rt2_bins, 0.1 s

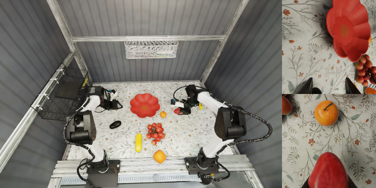R 329 -226 98, 9 33 -94, 97 -25 1, 43. L 366 229 126, 24 -61 -75, -27 -79 55, 47. Camera -131 68 860, 65 -1 -76, -3 -100 -1

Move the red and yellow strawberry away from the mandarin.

0 127 128 128 128 128 126 155 128 128 128 128 128 128 131
